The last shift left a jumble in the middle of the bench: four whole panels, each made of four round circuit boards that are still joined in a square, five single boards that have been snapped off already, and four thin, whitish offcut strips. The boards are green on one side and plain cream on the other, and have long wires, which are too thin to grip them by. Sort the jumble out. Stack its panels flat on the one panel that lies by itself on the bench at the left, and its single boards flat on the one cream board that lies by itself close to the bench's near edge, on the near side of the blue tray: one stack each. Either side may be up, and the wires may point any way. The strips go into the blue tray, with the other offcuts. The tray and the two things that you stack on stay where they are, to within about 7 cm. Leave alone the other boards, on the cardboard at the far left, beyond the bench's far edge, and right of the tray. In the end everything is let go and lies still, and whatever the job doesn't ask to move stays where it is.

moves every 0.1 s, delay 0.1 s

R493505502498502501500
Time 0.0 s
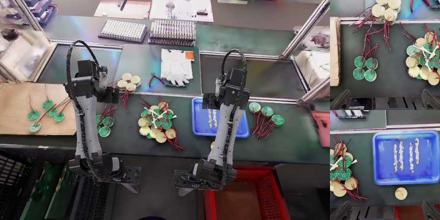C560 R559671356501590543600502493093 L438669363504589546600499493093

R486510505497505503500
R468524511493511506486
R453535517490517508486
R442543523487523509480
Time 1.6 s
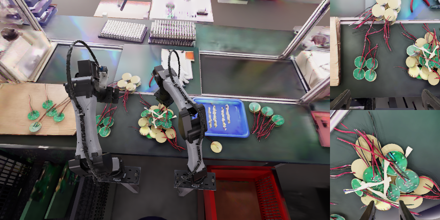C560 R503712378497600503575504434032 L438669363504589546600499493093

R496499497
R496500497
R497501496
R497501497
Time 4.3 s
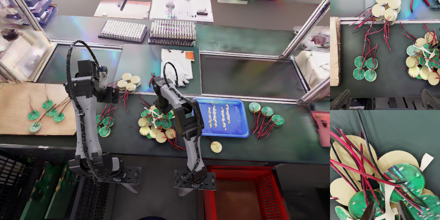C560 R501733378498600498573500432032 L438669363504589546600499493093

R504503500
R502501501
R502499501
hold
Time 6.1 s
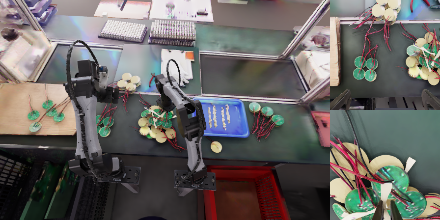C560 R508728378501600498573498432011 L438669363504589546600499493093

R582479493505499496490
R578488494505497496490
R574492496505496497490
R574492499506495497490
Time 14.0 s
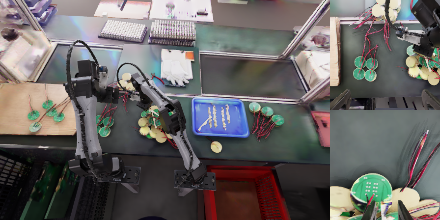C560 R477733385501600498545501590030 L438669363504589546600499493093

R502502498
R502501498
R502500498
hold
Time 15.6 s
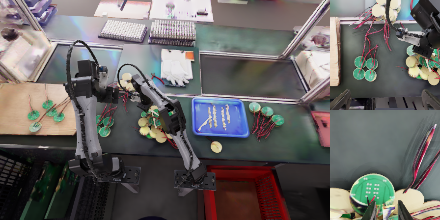C560 R477734384502600496546502589030 L438669363504589546600499493093

R500497501
hold
hold
hold
R500499501501500500470
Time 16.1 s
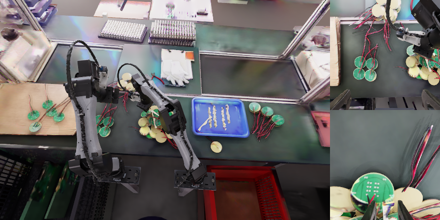C560 R477733384502600497546502589030 L438669363504589546600499493093

R500499501501500500470
R500499501500500500490
R500499500500500500491
R500492500500500500491
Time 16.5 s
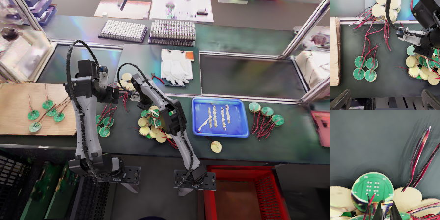C560 R477733384501600498546502589010 L438669363504589546600499493093

R501486499
R512475498499500499491
R524468495498500497491
R551472490496500495491
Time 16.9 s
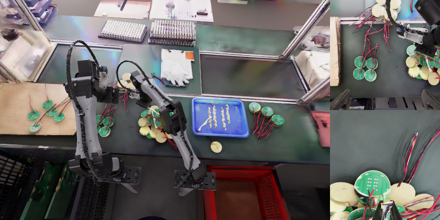C560 R477728385500600500546500589010 L438669363504589546600499493093

R572476490496500495491
R589486489496500494491
R591495491497500493491
R587504493497498493491
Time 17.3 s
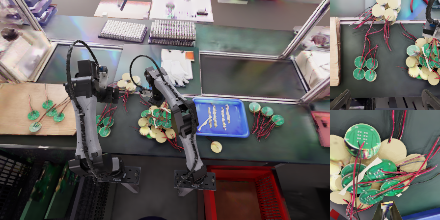C560 R498718380502600496549503587010 L438669363504589546600499493093

R583508494498496493491
R583509494498495493491
R585508493498495493491
R585506493498495494491
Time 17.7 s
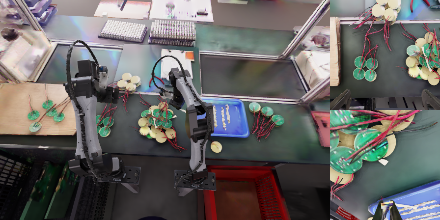C560 R526718377506600494552502586010 L438669363504589546600499493093

R585506492497494494491
R578511491496494494491
R571516490495493493491
R549530491495493495491
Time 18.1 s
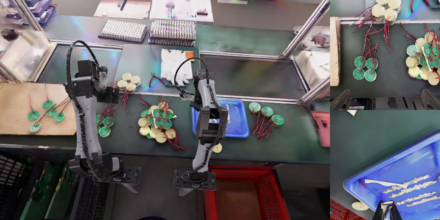C560 R552718374510599494553500585010 L438669363504589546600499493093

R531541494496493496491
R515547496497494497491
R506548499498495498491
R504542501498497498491
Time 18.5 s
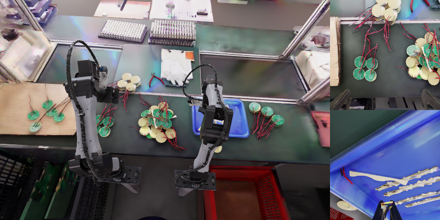C560 R562727371512599492550501586010 L438669363504589546600499493093

R504538501497498498491
R504531499496499498491
R503526496495499499491
R503521493494499499491
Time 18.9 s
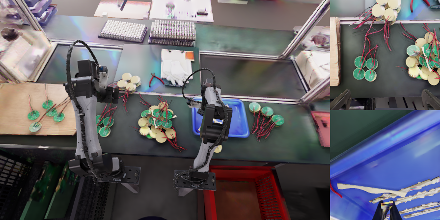C560 R562732374513599496549497587010 L438669363504589546600499493093

R503519492493499499491
R502519490493499499491
R502519490492499499491
R501516490493499499491
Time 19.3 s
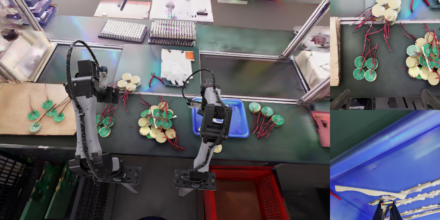C560 R562734374513599495549498587010 L438669363504589546600499493093

R501510493496499499491
R501503496
hold
R500498501
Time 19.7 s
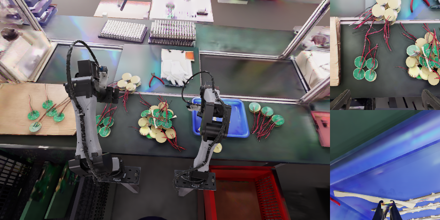C560 R563738371513599490548502587010 L438669363504589546600499493093

R500498501
R500498501
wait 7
R500497501500500500521
R500496501500500500521
R499488501500500500516
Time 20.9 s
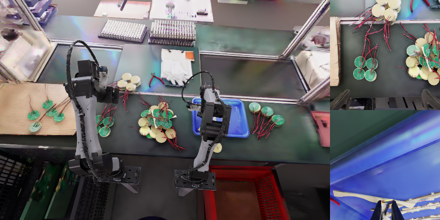C560 R563738371513599490548502588022 L438669363504589546600499493093

R499480501
R498459502501505500500
R498440501503510501500
R476436497504518502500
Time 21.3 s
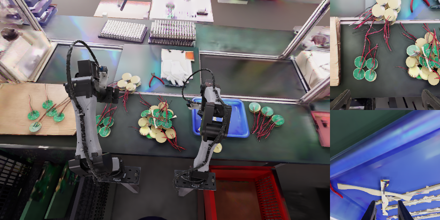C560 R563732373513599490549502587030 L438669363504589546600499493093

R454442490504524503500
R430463483502526505500
R417480481501528506500
R416488483501530506500
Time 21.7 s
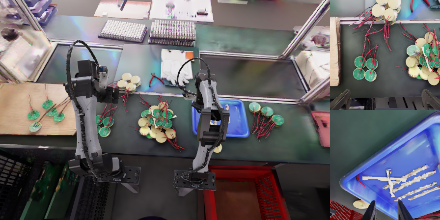C560 R549716373513599495562496578030 L438669363504589546600499493093

R418488486502532506500
R419486489503533506500
R419487491504534506500
R419491491502534506500
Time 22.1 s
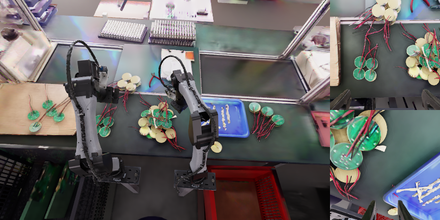C560 R522712370508600497578495563030 L438669363504589546600499493093

R419497491500534506500
R428500492498531505500
R437500492498529504500
R456500494498524503500
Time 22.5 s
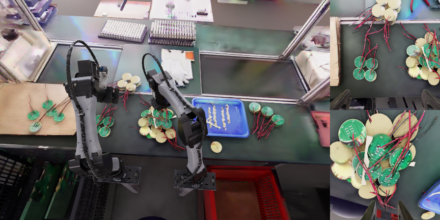C560 R497709369502600500591498542030 L438669363504589546600499493093

R469501495498519502500
R484503496497513501500
R491505498497509501500
R494506499497506500500
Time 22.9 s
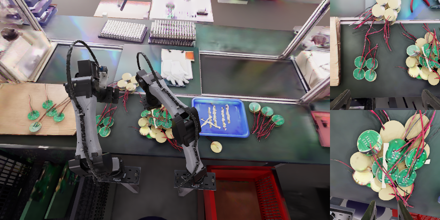C560 R488708368501600500596499528030 L438669363504589546600499493093

R495506500498504500500
R495505500498503500500
R495505500
R495505500
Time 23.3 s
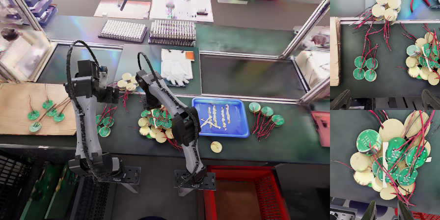C560 R488708368501600499597499525030 L438669363504589546600499493093

R496503500
R497500500
R498499500
hold
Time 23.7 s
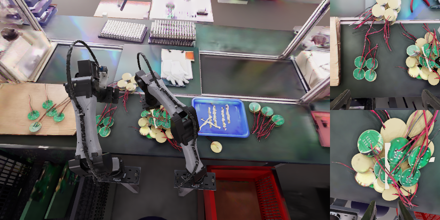C560 R487709368501600498597500524030 L438669363504589546600499493093

hold
hold
R501509502499500503500
R502517504499500505500
R504535509497500510500
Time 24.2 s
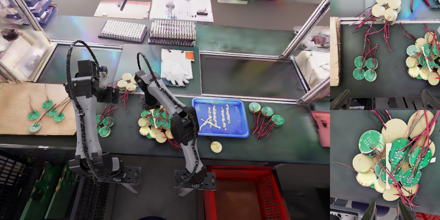C560 R487710368500600497597501524030 L438669363504589546600499493093

R504545515497500515500
R502543518500501516500
R496536519503500514500
R489524514505498511500
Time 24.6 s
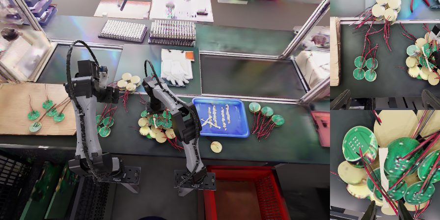C560 R490726368492599489598510520030 L438669363504589546600499493093

R488518511505497508500
R492516507504497505500
R495516504502498503500
R497513502501498502500
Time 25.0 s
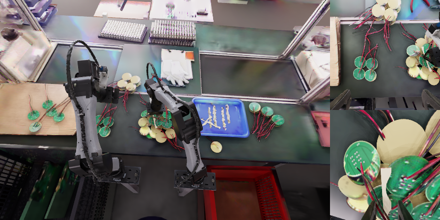C560 R488731371485599494597516520030 L438669363504589546600499493093

R498509501
R499507500
R500506499
R500506498
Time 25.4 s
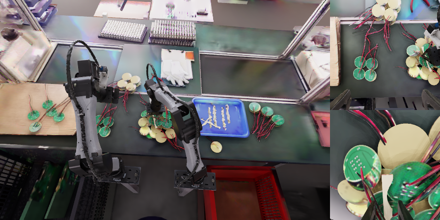C560 R487732372484599495596517520030 L438669363504589546600499493093

R500506498
R501505498
R501505498
R501505498
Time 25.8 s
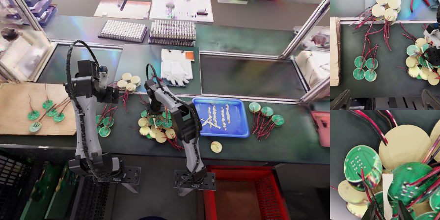C560 R487732372483598495596517521030 L438669363504589546600499493093

R501504498
R501504498
R501505499500499496500
R501506499501499493500
R501507500502500491500
R501507501502500489500
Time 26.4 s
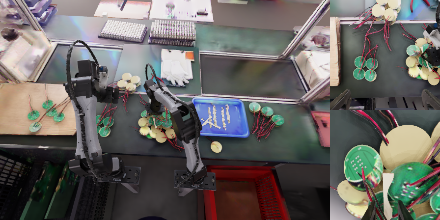C560 R486733372485599496596515523030 L438669363504589546600499493093

R503507501501501491500
R504506501500502494500
R504505501500502496500
R504505501499502496500
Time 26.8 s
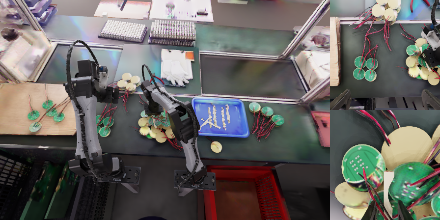C560 R486733372490599497596510525030 L438669363504589546600499493093

R504505501499502497500
R503505500499502497500
R503505500
R503505500
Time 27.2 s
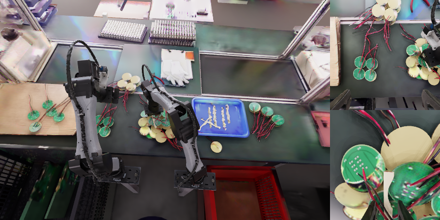C560 R486733372491600497597510524030 L438669363504589546600499493093

R503506500501501493500
R503507500502501489500
R503508501503501486500
R503508501503501485500
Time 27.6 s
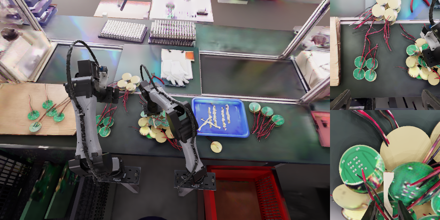C560 R486733372497600498597504524030 L438669363504589546600499493093

R504508501502502489500
R504507501501502494500
R504506501501502497500
R503506501
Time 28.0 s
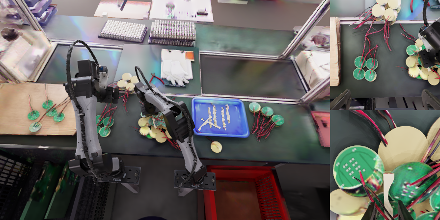C560 R486734372506600500597494524030 L438669363504589546600499493093

R503506501
R504506501
R503506501
R503506500
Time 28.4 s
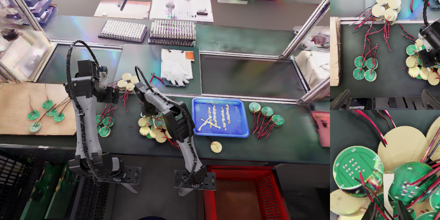C560 R486734372506600500597494524030 L438669363504589546600499493093

R503506501500501498470
R503506501500501498470
R500506500499500500489
R499506500499500501491
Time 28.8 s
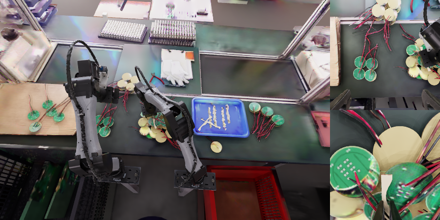C560 R487734373509600501597491523009 L438669363504589546600499493093

R499505500499500501491
R499505500499500501491
R499505500
R499505500
R499505500
R499505500
R499505500
R499505500
R499505500
R500506500
R499498499
R498491499
R508478500
R517465501501501502491
R542460504503501504491
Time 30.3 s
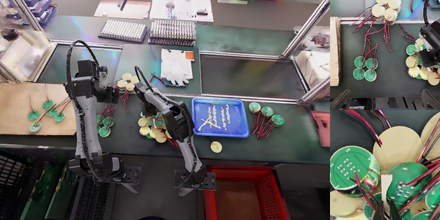C560 R487734372509600500597491523009 L438669363504589546600499493093

R566456506504500505491
R585459508506500506491 L507504500499502501500
R587464512509498507491 L514509501497505503500
R581473512510496507491 L531521502493510506500
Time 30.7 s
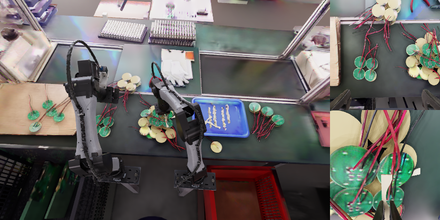C560 R508728372508600498598493517009 L439669363504589545600499492093

R576478513510494507491 L545530503490514509500
R575480514511493507491 L555539504488516511494
R576480514511492507491 L557544506486516513494
R575480514512492506491 L557546507486515513493
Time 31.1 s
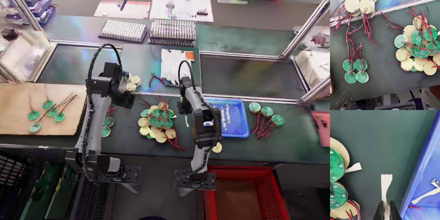C560 R537727373503600501599497513009 L457679362506594534595505470090

R572480514512492506491 L558546508486515512500
R554492511511491504491 L558546507486515511495
R538503510510491503491 L559545506485516510500
R517516509508491502491 L561542506486517508495
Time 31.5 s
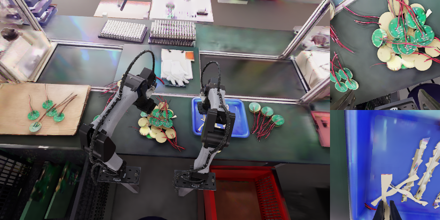C560 R561727374499600506599500512009 L478695363500599516585509448083

R503524508506492502491 L563539507487518506500
R499521508506494502491 L556534504488517504500
R500514510507496502491 L550531502488516503500
R500501512508497501491 L535521499490512502500
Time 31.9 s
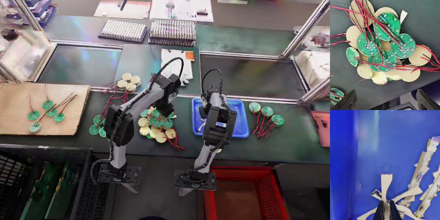C560 R563738373497600506599502517009 L499709366495600504572507431080

R500493512508497501491 L523514496491510502500
R500490510506498501491 L509506493493506502500
R499490507505498501491 L502502492494504502500
R499490505504498501491 L498501491495503502500
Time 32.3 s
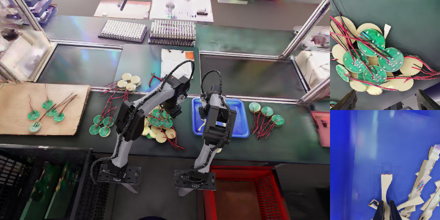C560 R563740375497600509598501518009 L508713367495600500567503425080

R499490505504498501491 L498501492496502502500
R500490504504498501491 L498502493496502502500
R499490504504499501491 L498502493496502502500
R500491504503499500491 L498502493496502502500
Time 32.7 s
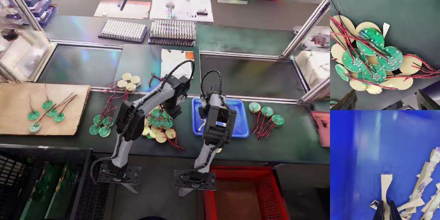C560 R563740375496599510598502519009 L508713366494600499566503425080

R501491503 L499501495497501501500
R501492502 L500500497
R501494502
R501497501
